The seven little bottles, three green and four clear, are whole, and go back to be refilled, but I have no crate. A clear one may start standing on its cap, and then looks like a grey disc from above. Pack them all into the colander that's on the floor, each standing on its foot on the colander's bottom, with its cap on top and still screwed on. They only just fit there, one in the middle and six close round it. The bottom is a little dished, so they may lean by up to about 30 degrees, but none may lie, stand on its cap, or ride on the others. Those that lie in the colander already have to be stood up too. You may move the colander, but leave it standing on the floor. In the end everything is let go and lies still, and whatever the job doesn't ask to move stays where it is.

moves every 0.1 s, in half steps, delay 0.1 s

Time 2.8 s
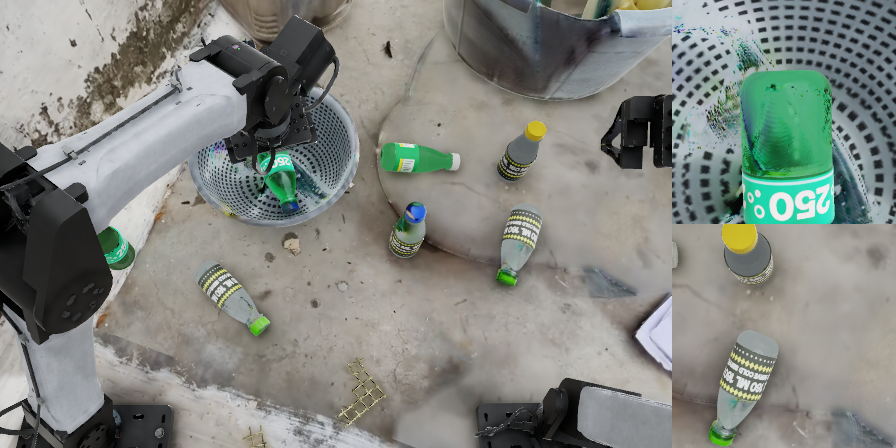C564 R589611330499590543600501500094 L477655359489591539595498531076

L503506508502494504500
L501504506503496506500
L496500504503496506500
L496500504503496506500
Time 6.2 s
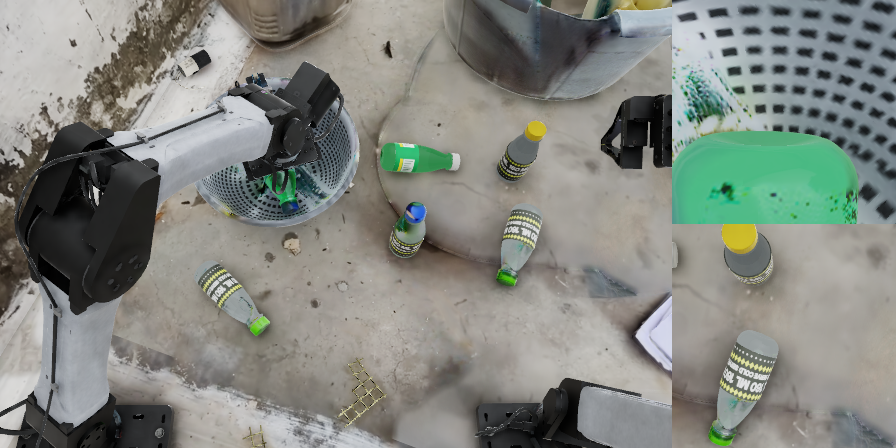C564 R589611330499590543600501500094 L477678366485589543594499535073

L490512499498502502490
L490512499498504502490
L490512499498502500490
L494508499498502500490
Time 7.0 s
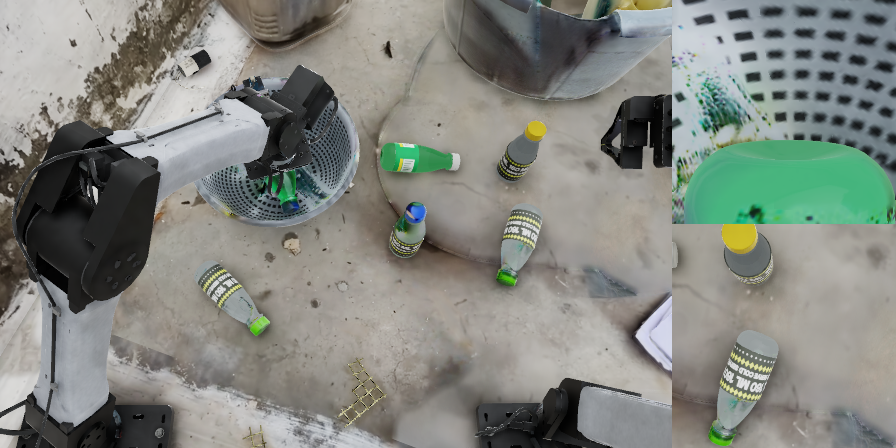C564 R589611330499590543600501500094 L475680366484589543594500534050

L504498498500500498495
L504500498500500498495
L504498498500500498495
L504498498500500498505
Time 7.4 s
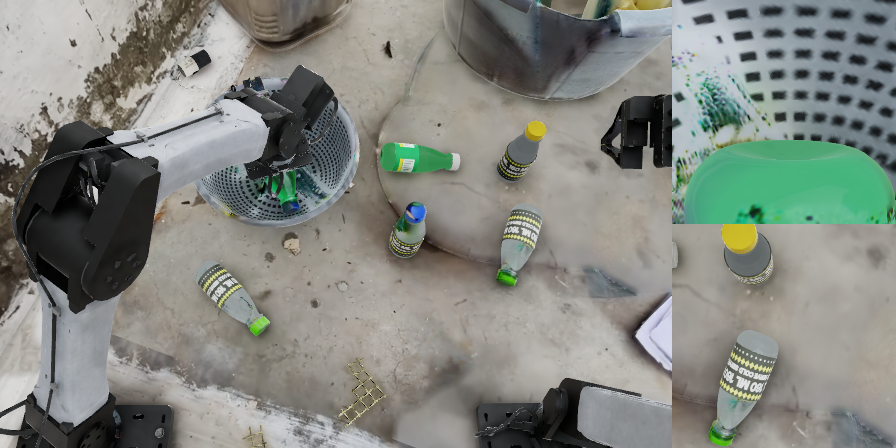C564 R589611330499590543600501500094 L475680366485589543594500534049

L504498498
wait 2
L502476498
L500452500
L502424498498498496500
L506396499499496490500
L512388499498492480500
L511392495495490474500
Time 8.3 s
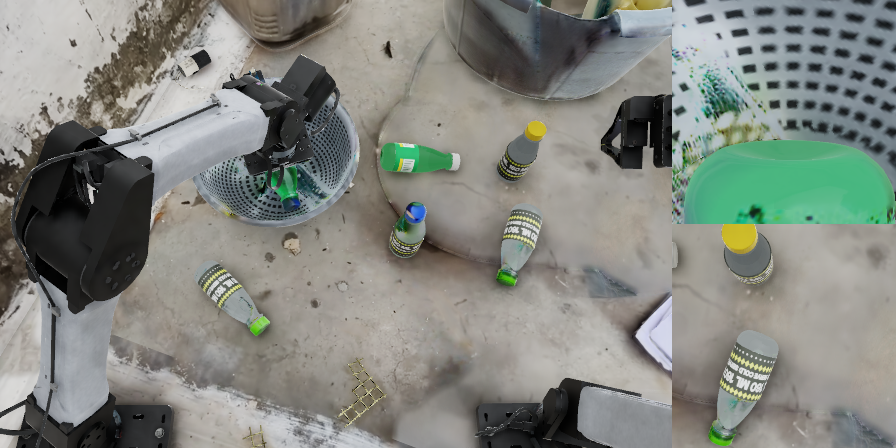C564 R589611330499590543600501500094 L477673365487591539594498534049

L509408491491486471500
L509424487488484469500
L512434483486484469500
L516436482488484467500
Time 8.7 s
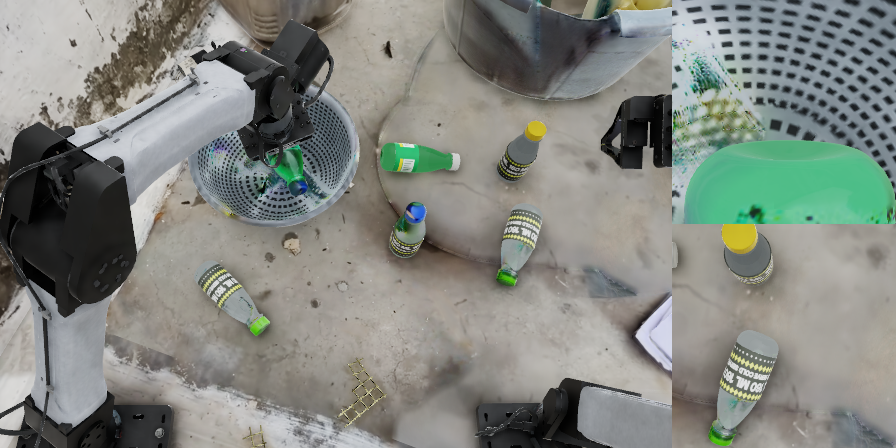C564 R589611330499590543600501500094 L479665365496594534591489539049

L522434483488484467500
L524434483490484465500
L528434485490484465500
L530436482488484465500
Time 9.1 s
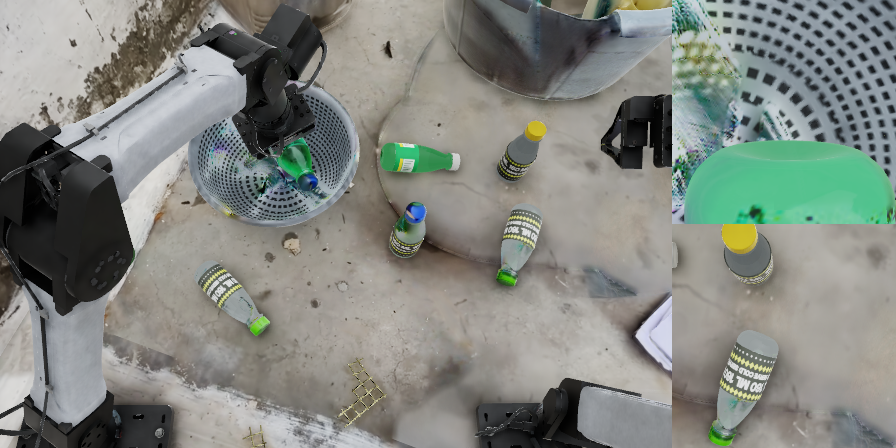C564 R589611330499590543600501500094 L483661362510596526585479547049

R482498502506494501460 L532436482488484465500
R466496506510488503460 L534438482488484465500
R449492508517480504477 L534442482486484465500
R434486507523476505500 L536438482486484465500
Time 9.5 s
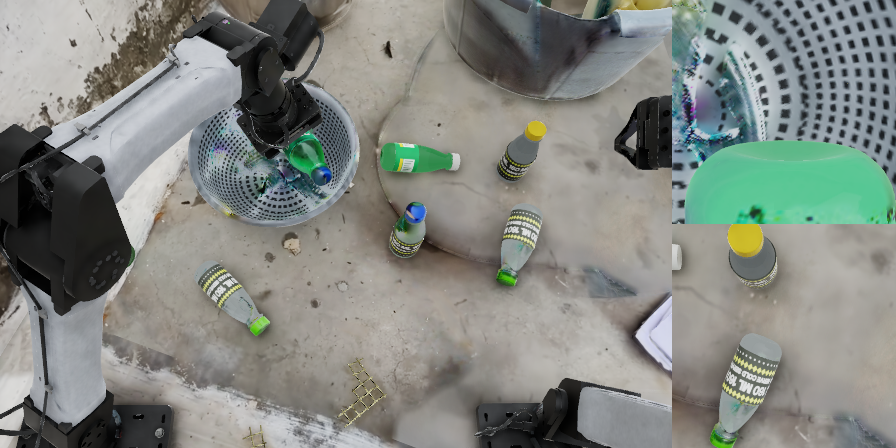C564 R586612331497589545600501504054 L488657359522596518578471555049

R430484508525474507500 L536436484486484465500
R431482510527474507500 L538438484486484465500
R431482514527474507500 L538440484484484466500
R429482516527474507500 L539440486484484466500
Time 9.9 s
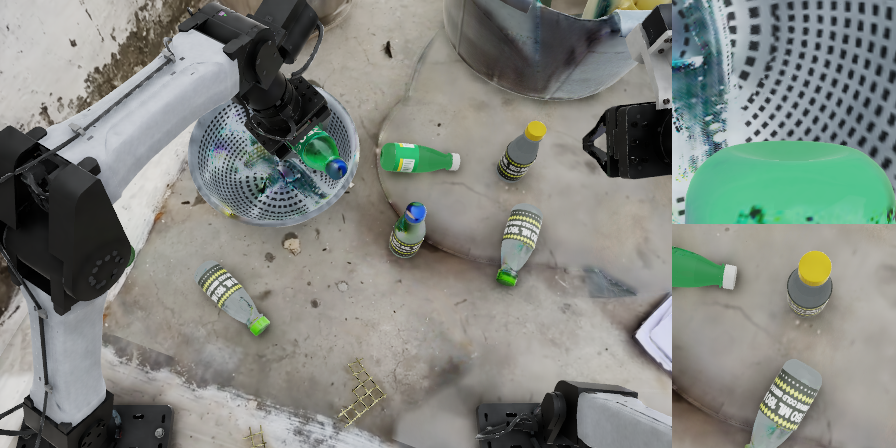C564 R575610331488584553598502519053 L494654356534593512570466563049

R429482516527474509500 L541440487484484466500
R431480514527474509500 L541442487482484466500
R431478514527474509500 L543442487482484466500
R431476512529474509500 L545442489482486466500
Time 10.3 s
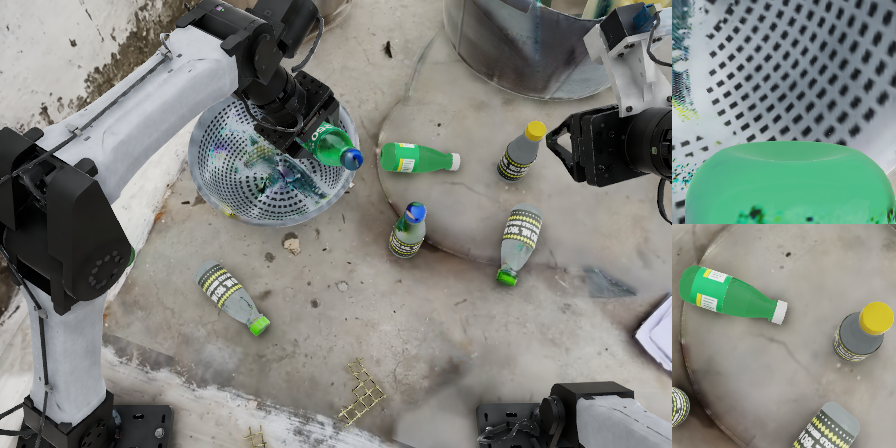C564 R566609332480578559595502531053 L499650354545589507561464570049

R429478512529474509500 L547444493482486466500
R431478512529474511500 L552442494482488466500
R431474512529474511500 L554444496480488466500
R429472512529474511500 L554450496478488466500
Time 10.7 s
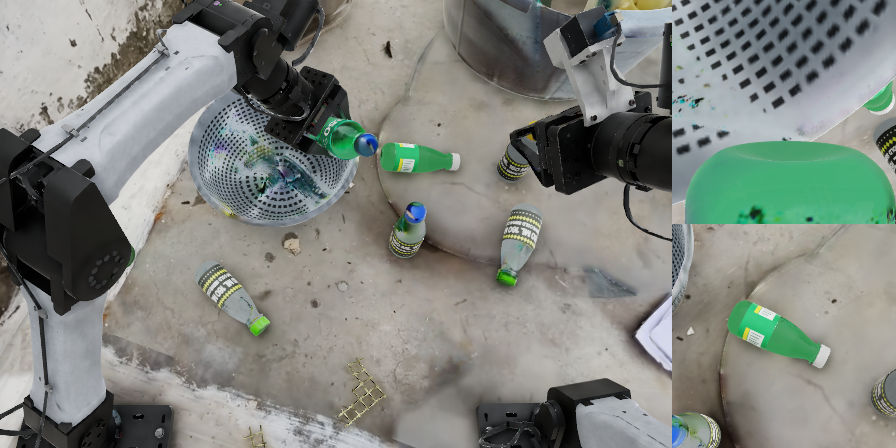C564 R554608333467570564589500545053 L505643352558581502550463578049

R427470510531474511500 L554460498476488466500
R428472508531474511500 L554466498474490467500
R434472507529476509500 L554466498476492468500
R442470507527478509500 L550462498479494472500
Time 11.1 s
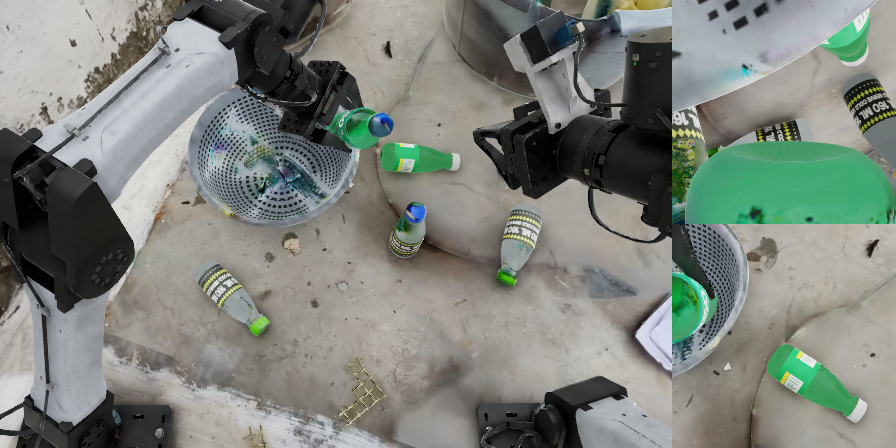C564 R545607334458562566583498555053 L510640352567574498541466585049

R448470506525480507500 L546462499483494474500
R466476504521486506500 L536468500488496479500
R470478501519488506500 L530472499490498483500
R474480501517490506500 L528476499490500485500
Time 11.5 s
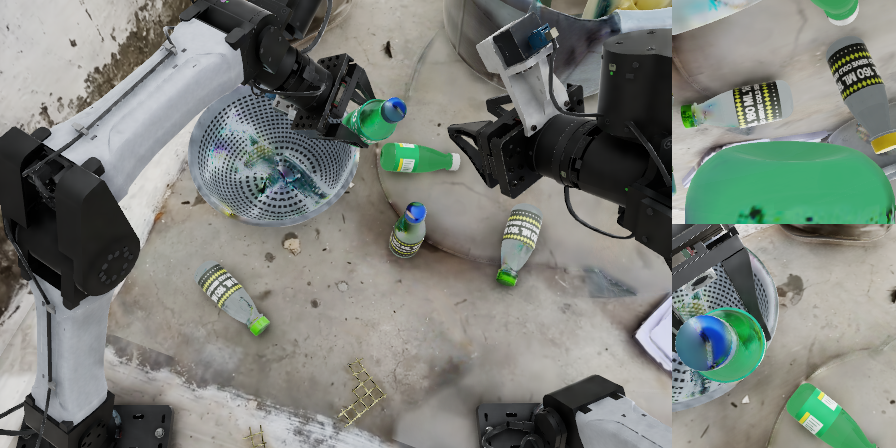C564 R538605335451555567578495562053 L515637352574567495534469589049

R472480499515488506500 L528478499490500485500
R472482499515490506500 L528478499492500485500
R474482499515490504500 L526476499492500487500
R473484497513490505500 L526476499492500487500
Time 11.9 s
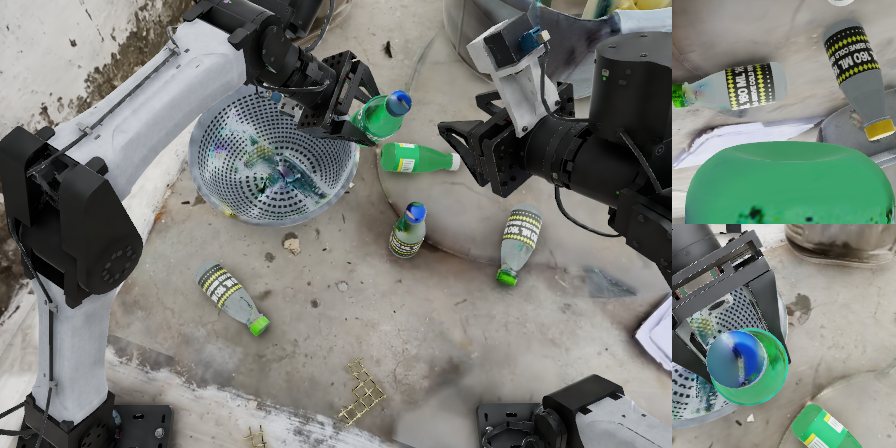C564 R535605335448552567576493564053 L517636352577564493532471590049

R480484498513492505500 L524480499492500487500
R484486500511494505500 L520482500495500489500
R488490499508494503500 L516484500497502490500
R492488497506496503500 L514488498497502492500
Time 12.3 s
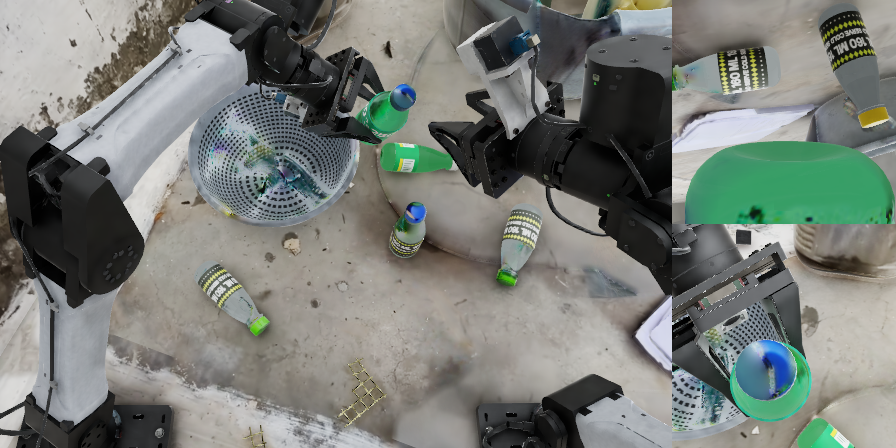C564 R533604335445550568575492566053 L519634352579561493530472591049

R492488497506496503500 L512490499497502494500
R494490497506496503500 L512490499499502494500
R492490497506496503500 L510490499
R494490497504496502500 L508490499
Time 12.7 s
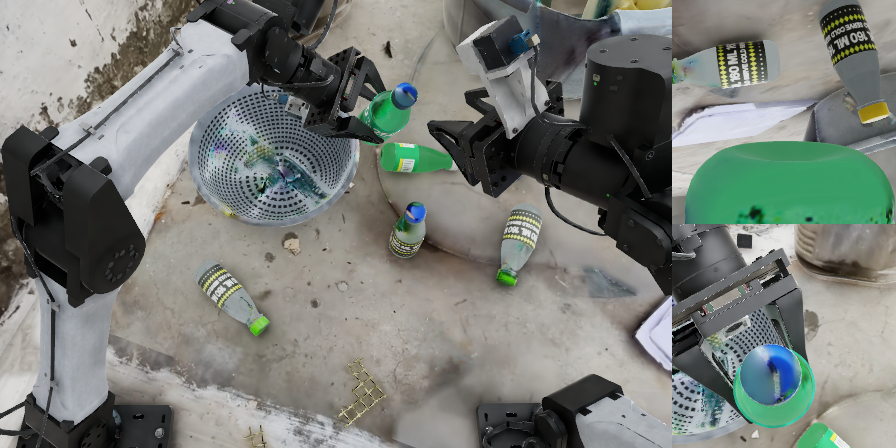C564 R533604335445549568574492566053 L519634352580560492530473591049

R496492496 L504492502
R498494498 L502494502
R500496500
R500496500
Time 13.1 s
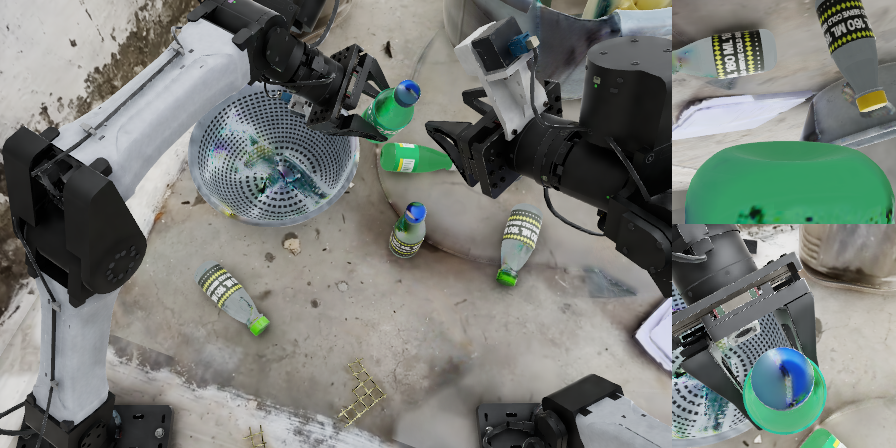C564 R532603335444548567573491568053 L520633352581559492530472591049

R500496500
hold
hold
hold
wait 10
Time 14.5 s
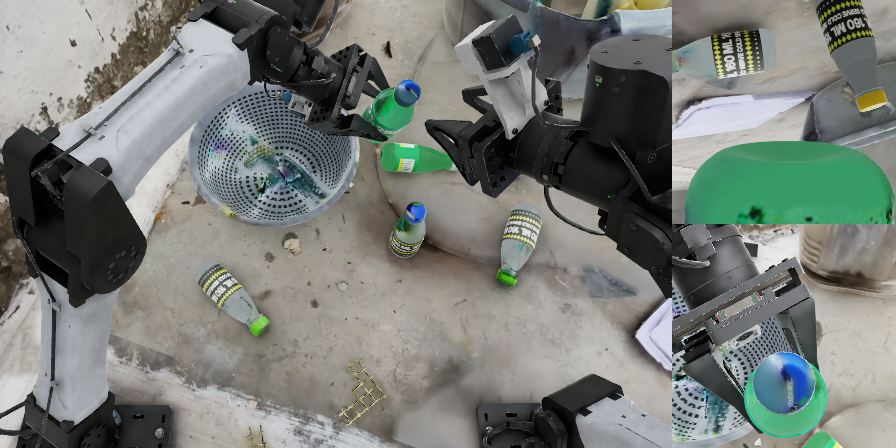C564 R532603335443547568573491568053 L520633352581559492530472591049

hold
R484512520500502498500
R470522536499502494500
R463528546499504492500
R470528552499506494500
R479520547502508498500
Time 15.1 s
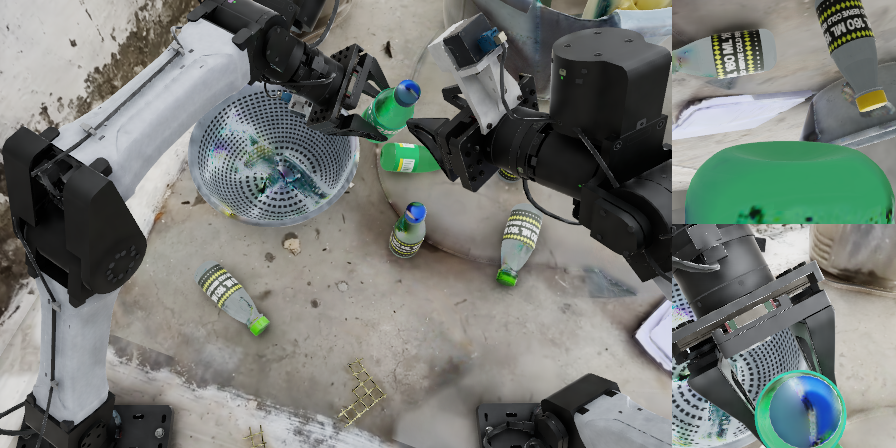C564 R527606338443550565571490569053 L520633352581559492530472591049

R485510542504506502500
R484506536504506502500
R489504527
R491506523
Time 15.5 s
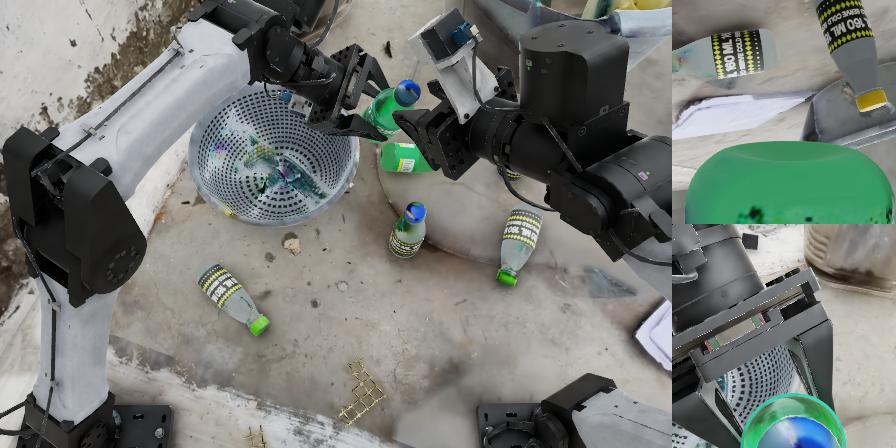C564 R524609343445550566572489568053 L520633352581559492530472591049

R493506523
R491508525
R489512525
R492510521
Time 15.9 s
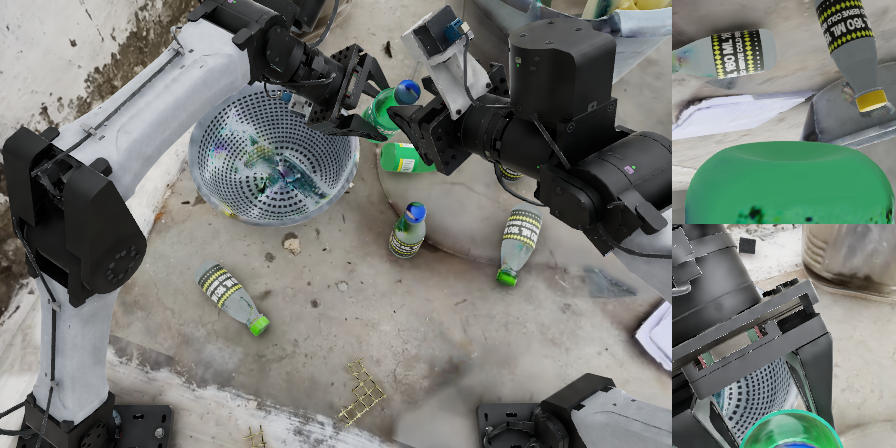C564 R523609344445550567572488568053 L520633352581559492530472591049

R494508519
R494506517
R496508517500504502495
R496508515498504502495
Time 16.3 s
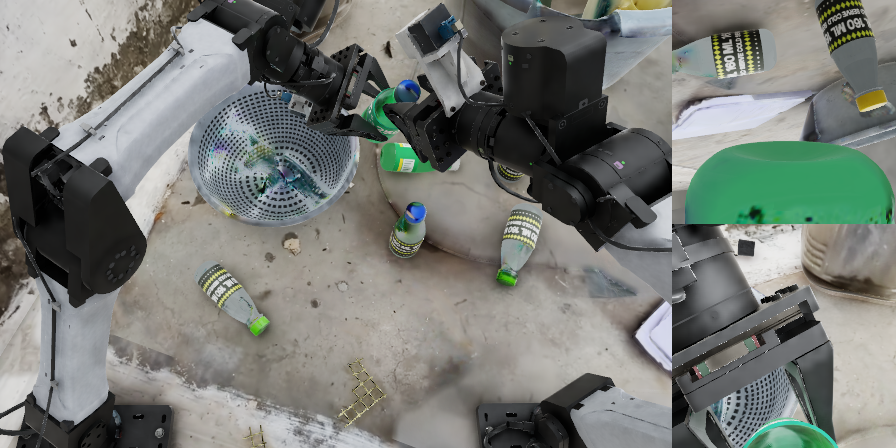C564 R522610345445549567572488568050 L520633352581559492530472591049

R497508512498504500490
R499508512498504500490
R499508512498504500490
R499508510498504500490
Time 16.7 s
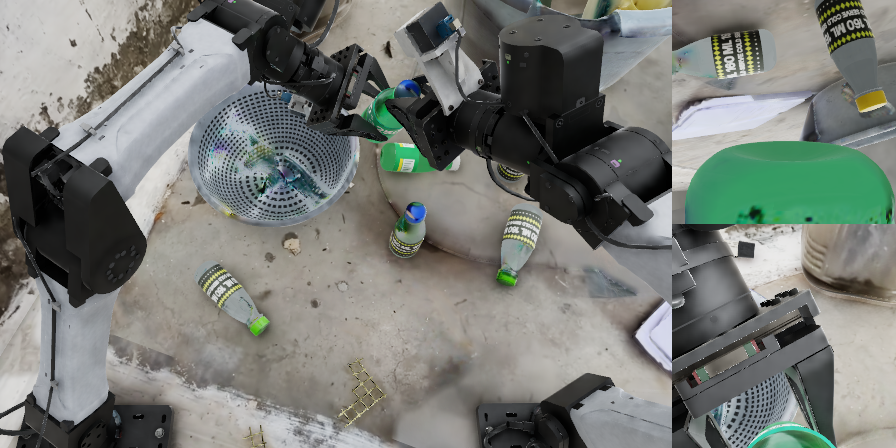C564 R521610346445549567573489568037 L520633352581559492530472591049

R499506510500502500490
R499504506500502500490
R498502502498500500490
R498502500500500502490
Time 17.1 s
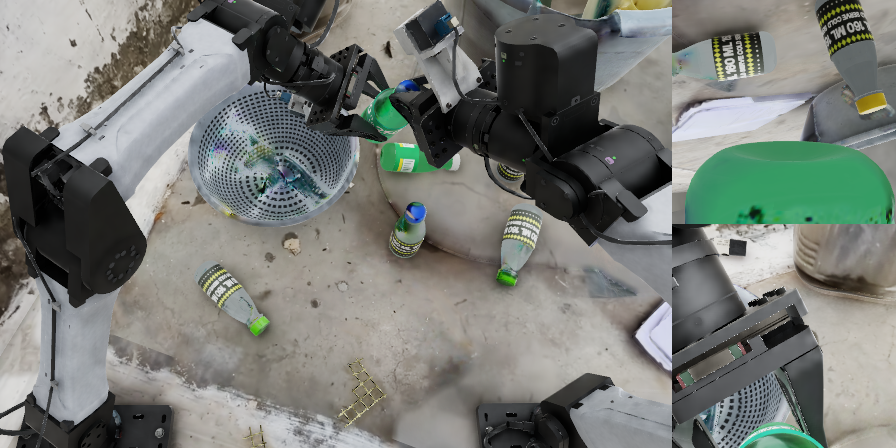C564 R522610347447550568574488566028 L520633352580559492530472591049

R498502500500498502495
R498502500500500502495
R498502500500500500495
R500502500500500500505
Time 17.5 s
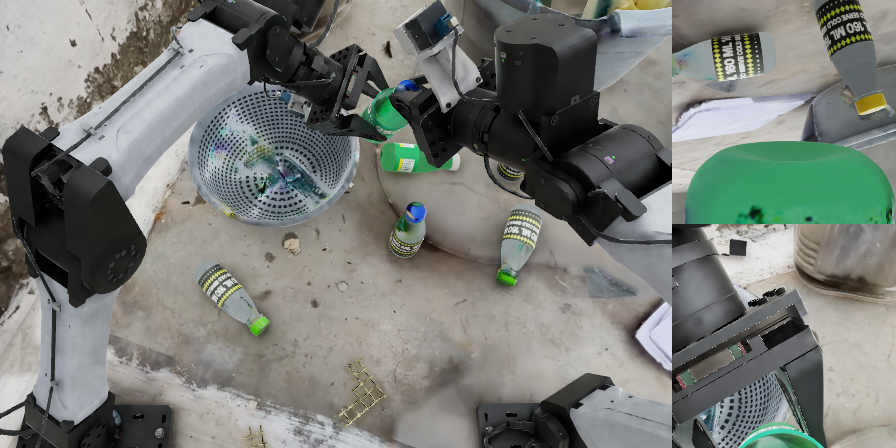C564 R522610347447550568574488566028 L520633352580559492530472591049

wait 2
L502500500500502500520
L502500500500502500520
L500500500498500500512
R502504498
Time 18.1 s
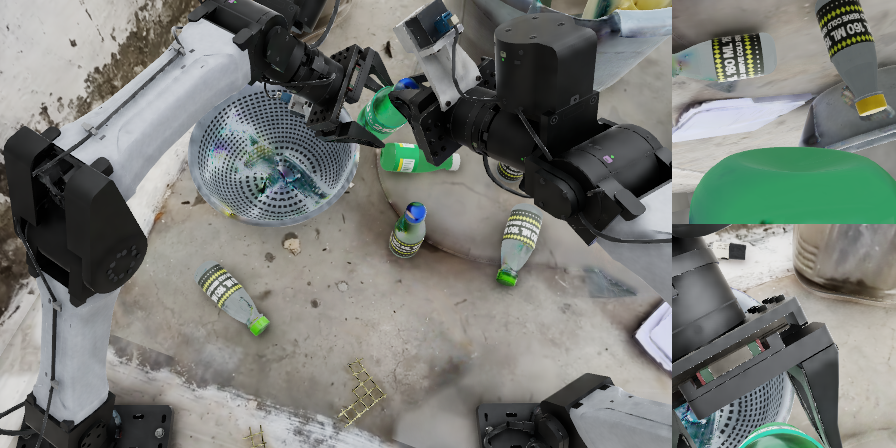C564 R521610348446549569574488566028 L520633352580559492530472591068

R502506496 L500496498
R502506496 L500496498
R502506496 L482484502
R502504498 L464472504
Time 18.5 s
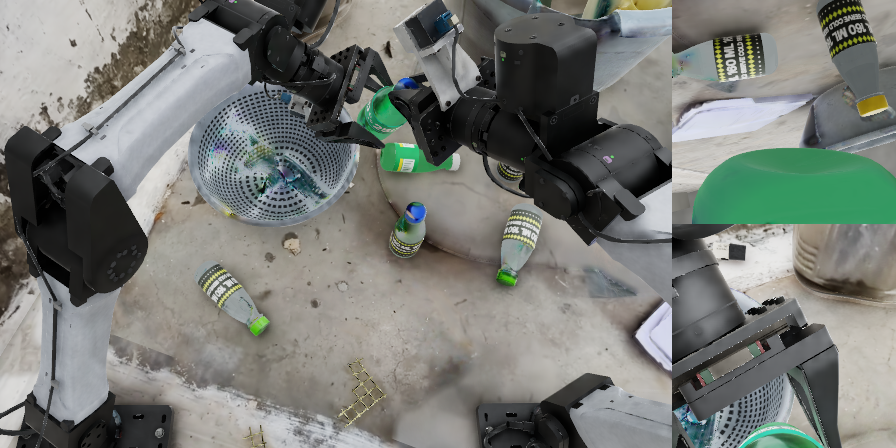C564 R521610348446549569574488566028 L520633352580559491530473591068

R502504498 L446460506
R502502498 L432456508
R502502498 L420452505502500502495
R502502498 L415450498504504504495
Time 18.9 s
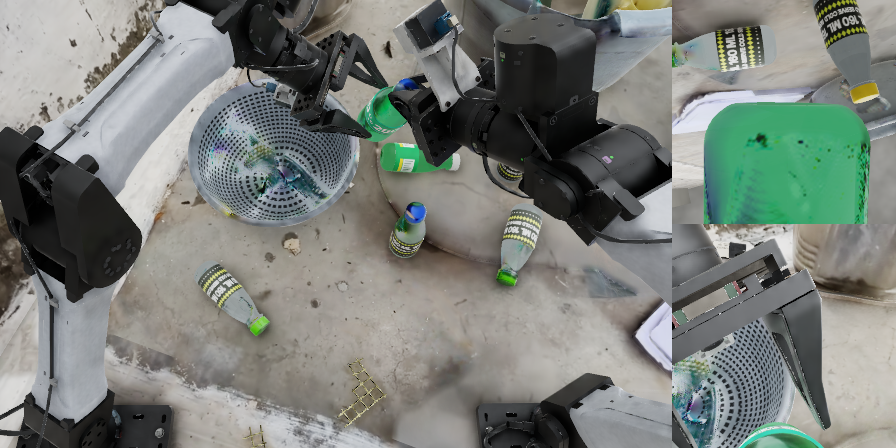C564 R521610347446549569574488566028 L514628353580559492530473591067

L412452484511508509493
L408458474518512514500
L413472464520514520500
L417472459525514523500
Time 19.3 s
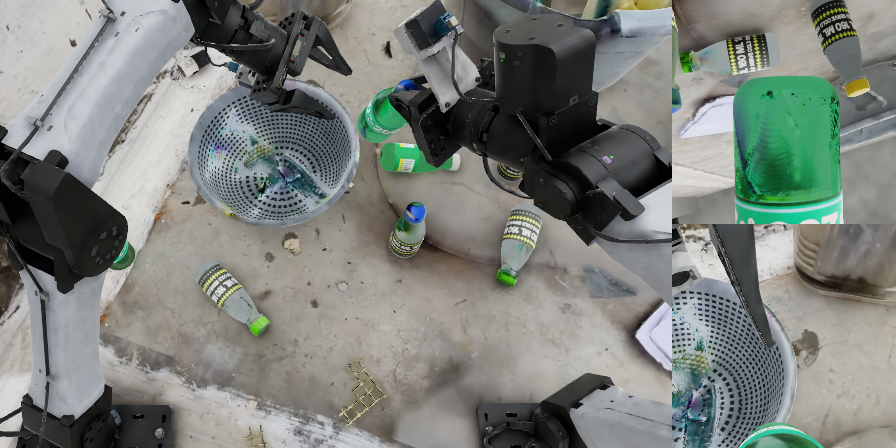C564 R521611347446550568574488566028 L502623354578562492533470589060

L421468461531516525500
L423468462533516524500
L424476466533516526500
L426484468531514529500
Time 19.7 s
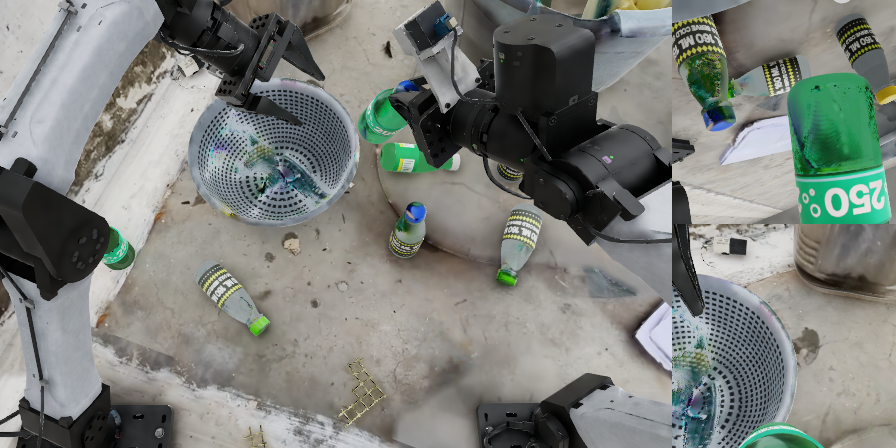C564 R522611347447550568574488566028 L493620350572569493543463582060

R479504508496498498500 L426490468529514529500
R460508517490498497500 L428494470529516529500
R437514527485498494500 L428494472530516531500
R427512534483498494500 L429494474530516531500
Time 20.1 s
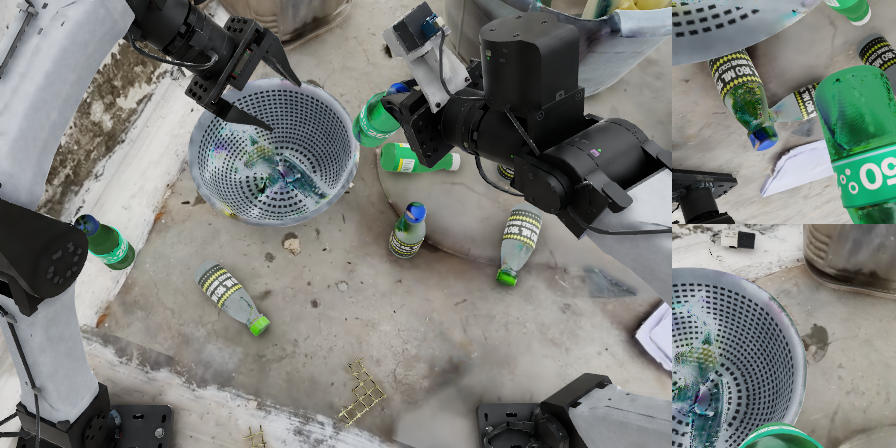C564 R518613348446553565572489569028 L485619346564577497554458573060

R428514536483502494500 L429494474530516531500
R432518536483504494500 L429494474528516531500
R433528532483506492500 L429494476528516531500
R435534530483506492500 L429494476528516531500
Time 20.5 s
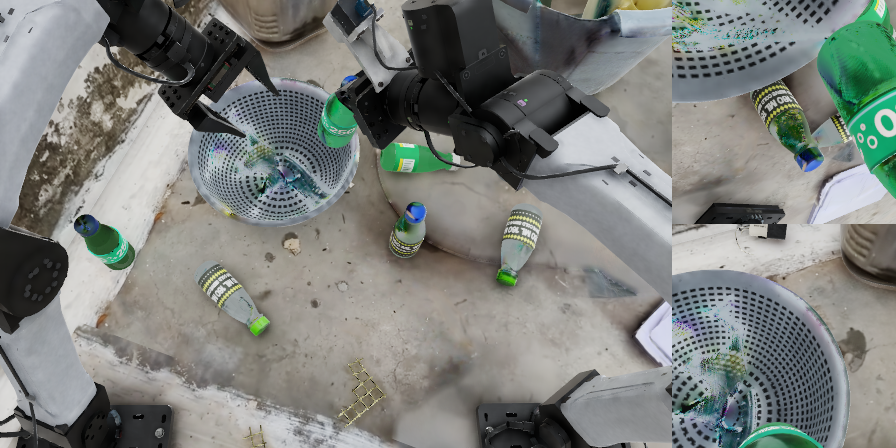C564 R505616353446561558569493572028 L478618343555584502564456563060

R439544527483506492500 L429494476528516531500
R440548525485506492500 L429492476528516531500
R442552523485506492500 L429490478530516531500
R440552523485506492500 L429490480530516533500
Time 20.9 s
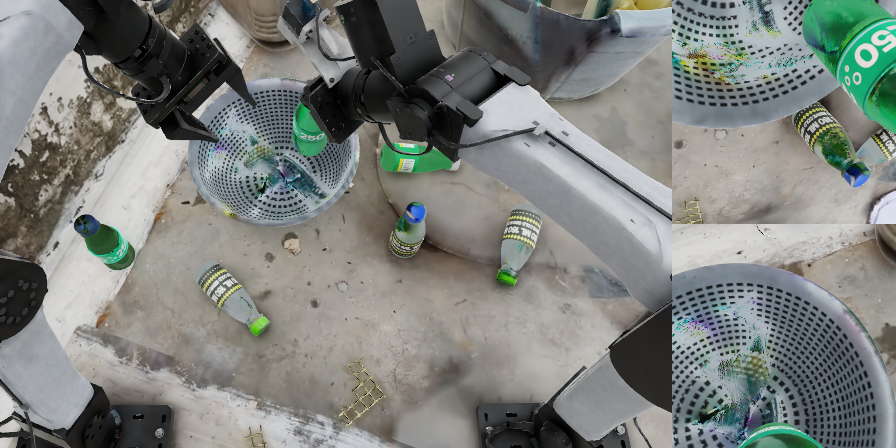C564 R494624356449568552568495573028 L471618340545589507574458552060

R440552523485506494500 L428490482528516533500
R442554523487506493500 L428488484528516533500
R444558518487506493500 L428490482528516533500
R444560517487506491500 L429490482526516533500
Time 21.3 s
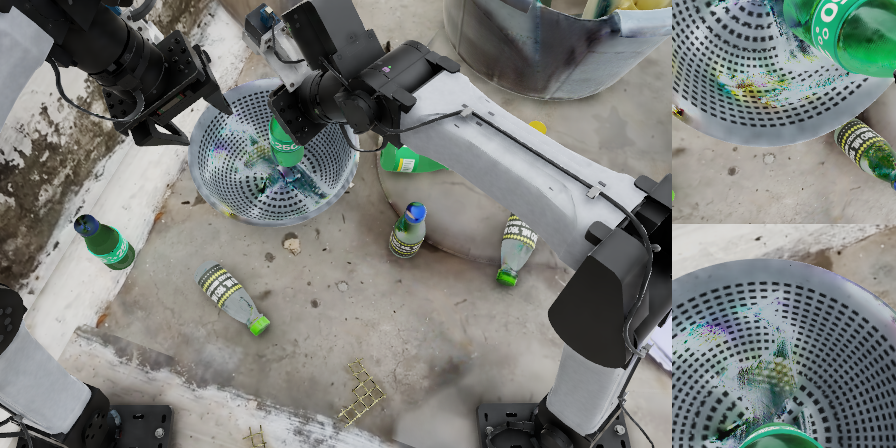C564 R484633359451574547568498574028 L464617337536592514583462540060

R463542512489506493500 L430488484528516533500
R483524510494506497500 L430486486530516533500
R501508506498506498500 L430488486528516535500
R501498508500506500500 L430484490530516535500
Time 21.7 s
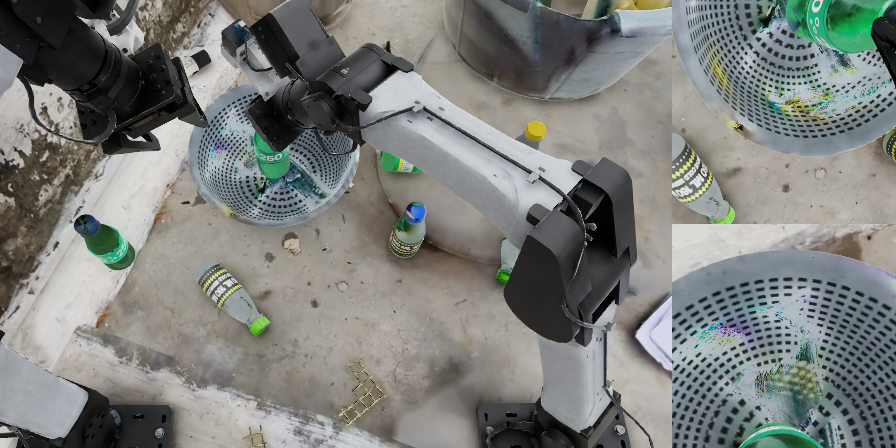C564 R478640360453577543568500574028 L457616333526594520590469529060

R501498508500506500500 L431482494530516533500
R501498510500506500500 L431484494530516533500
R501498508 L433482494530516535500
R499500508 L435480493530516535500
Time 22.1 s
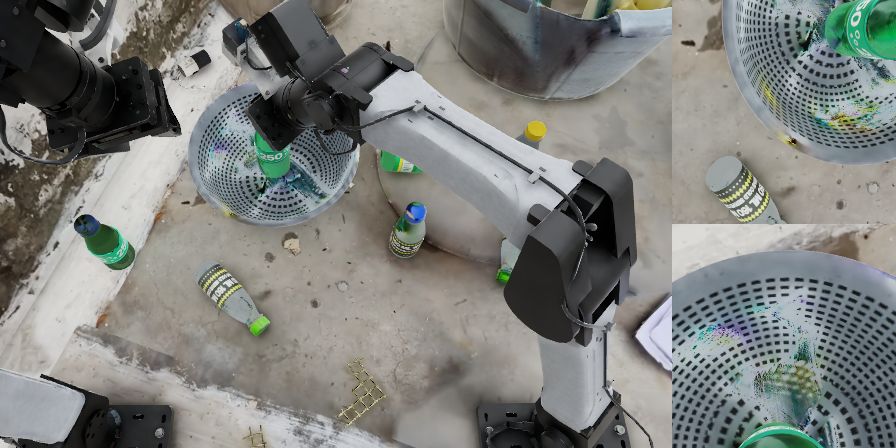C564 R478639360454577543569500573028 L450614331517594528596478517060

R500506504 L447482498525510527500
R500510502 L450484500523510526500
R502508500 L452486501521508524500
R500504500 L452488499521508524500
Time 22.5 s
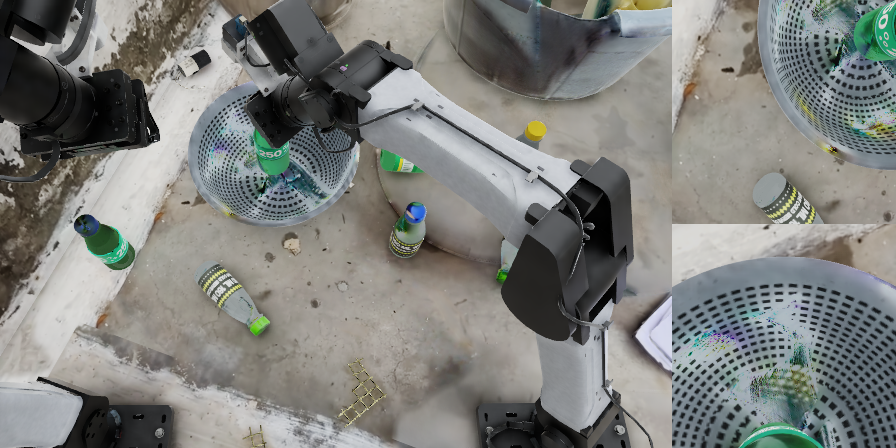C564 R478639361454577544570500572028 L444612329510593536599487507060

L460488501518504520500
L462486500518504518500
L462486502518502518500
L462486500518502518500
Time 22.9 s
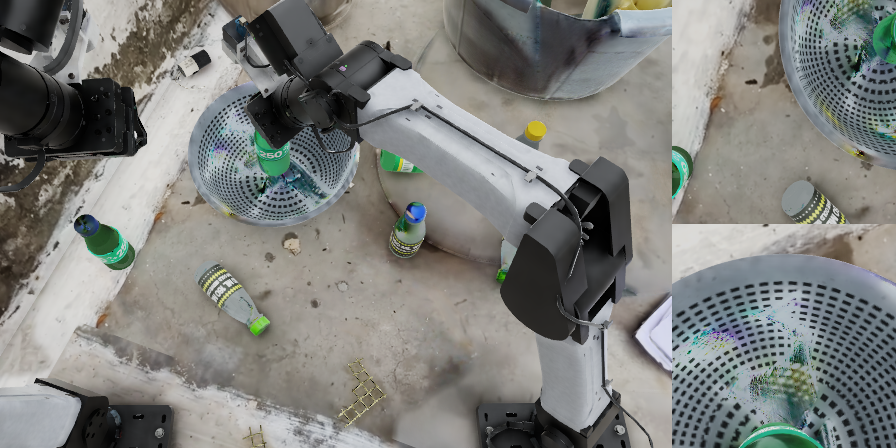C564 R478640361454577544570500572028 L442611328507592539600492503060

L460486501518502520500
L462484500518502518500
L466488504516500514500
L472490505514498513500
